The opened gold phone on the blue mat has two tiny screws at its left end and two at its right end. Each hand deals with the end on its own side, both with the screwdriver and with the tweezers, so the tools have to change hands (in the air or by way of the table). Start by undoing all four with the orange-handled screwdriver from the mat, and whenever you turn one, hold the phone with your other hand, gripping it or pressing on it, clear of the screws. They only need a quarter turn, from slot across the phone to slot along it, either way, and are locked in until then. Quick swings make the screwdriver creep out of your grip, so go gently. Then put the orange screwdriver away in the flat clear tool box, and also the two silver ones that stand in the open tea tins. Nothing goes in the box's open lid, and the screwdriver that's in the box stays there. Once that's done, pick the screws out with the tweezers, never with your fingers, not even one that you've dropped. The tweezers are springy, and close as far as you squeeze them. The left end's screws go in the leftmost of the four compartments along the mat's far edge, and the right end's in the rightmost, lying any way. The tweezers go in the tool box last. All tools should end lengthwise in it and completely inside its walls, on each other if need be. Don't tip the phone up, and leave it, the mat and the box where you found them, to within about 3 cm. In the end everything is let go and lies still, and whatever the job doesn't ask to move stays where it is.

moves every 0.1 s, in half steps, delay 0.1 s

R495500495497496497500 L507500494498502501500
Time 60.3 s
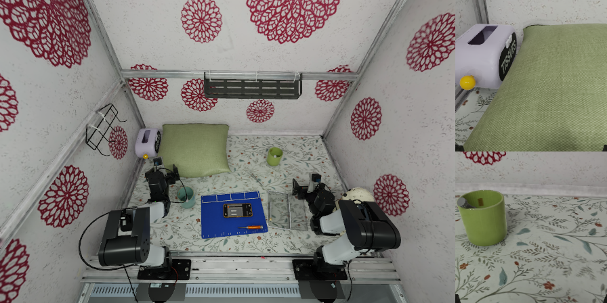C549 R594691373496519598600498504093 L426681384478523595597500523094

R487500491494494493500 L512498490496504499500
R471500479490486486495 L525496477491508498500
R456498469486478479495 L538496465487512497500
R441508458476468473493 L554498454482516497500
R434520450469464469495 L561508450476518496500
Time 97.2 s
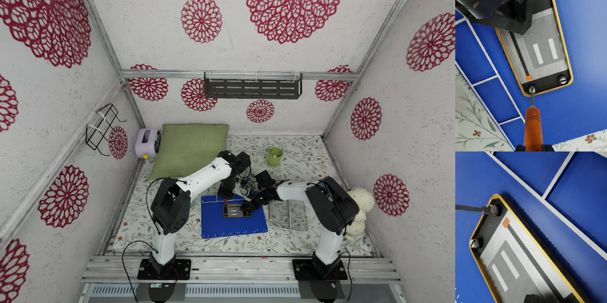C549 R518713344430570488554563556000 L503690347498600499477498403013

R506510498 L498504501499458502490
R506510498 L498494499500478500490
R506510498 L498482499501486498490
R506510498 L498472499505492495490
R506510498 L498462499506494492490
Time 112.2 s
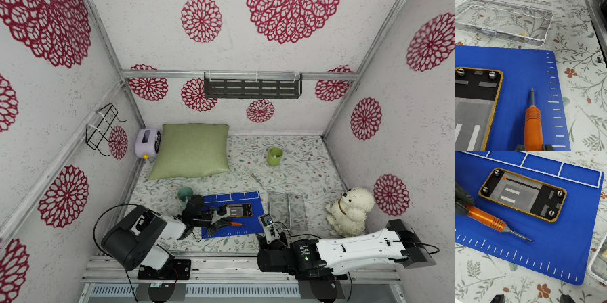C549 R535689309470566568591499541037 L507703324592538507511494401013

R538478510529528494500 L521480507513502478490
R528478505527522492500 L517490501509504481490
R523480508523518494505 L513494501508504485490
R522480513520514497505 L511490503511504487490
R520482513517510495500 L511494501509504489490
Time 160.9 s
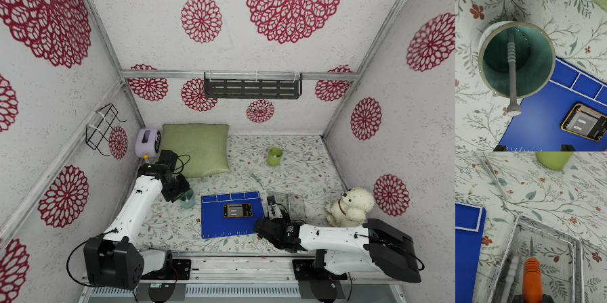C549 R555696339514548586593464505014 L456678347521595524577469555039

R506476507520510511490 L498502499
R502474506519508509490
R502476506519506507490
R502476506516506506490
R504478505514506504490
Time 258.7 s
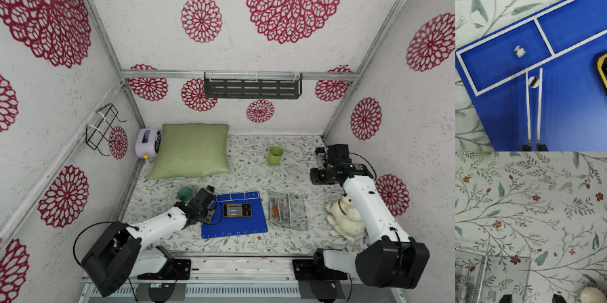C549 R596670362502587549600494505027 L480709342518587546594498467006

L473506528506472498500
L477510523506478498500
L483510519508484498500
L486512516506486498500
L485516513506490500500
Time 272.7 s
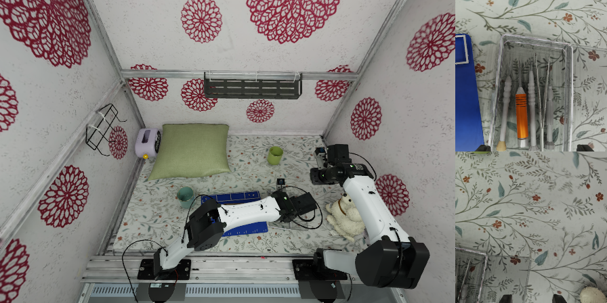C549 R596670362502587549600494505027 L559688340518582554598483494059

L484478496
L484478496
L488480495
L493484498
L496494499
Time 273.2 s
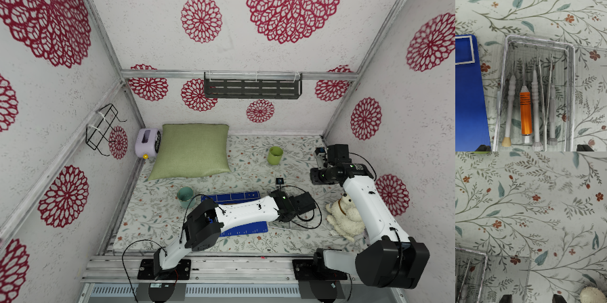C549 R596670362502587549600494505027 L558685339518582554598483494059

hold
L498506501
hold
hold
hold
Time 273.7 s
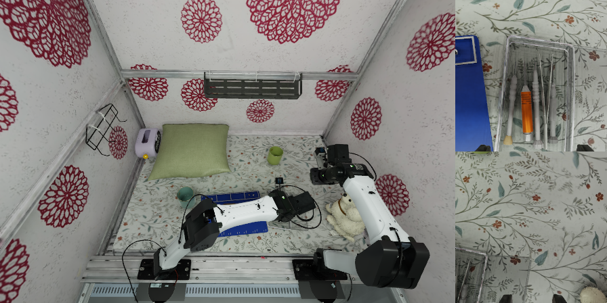C549 R596670362502587549600494505027 L557685339518582554598483494059

hold
hold
hold
hold
hold
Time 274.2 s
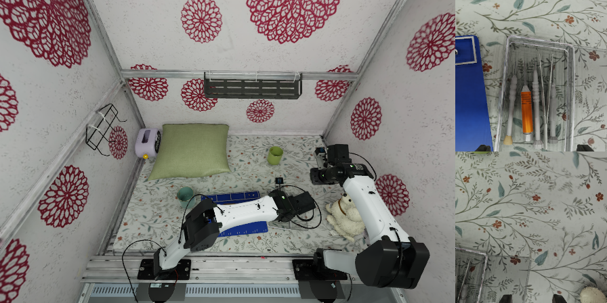C549 R596670362502587549600494505027 L557685339518582554598483494059

hold
hold
hold
hold
hold
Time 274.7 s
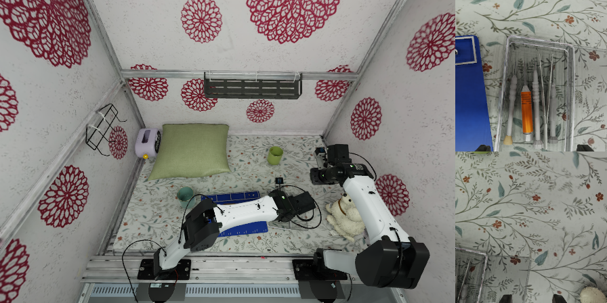C549 R596670362502587549600494505027 L557685339518582554598483494059

done
